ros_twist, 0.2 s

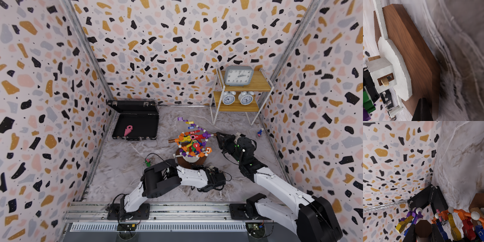R 328 -153 208, 87 42 -26, -26 -5 -96, 15. L 222 -33 23, 75 18 -64, -63 -11 -77, 0. Camera -129 62 879, 64 -2 -77, 0 -100 2

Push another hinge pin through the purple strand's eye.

right_twist: {linear: {x: -0.011, y: 0.035, z: 0.001}, angular: {x: 0.01, y: -0.01, z: 0.11}}
right_gripper: {position: 0.013}
left_twist: {linear: {x: -0.011, y: 0.007, z: -0.015}, angular: {x: 0.04, y: 0.03, z: 0.00}}
left_gripper: {position: 0.000}
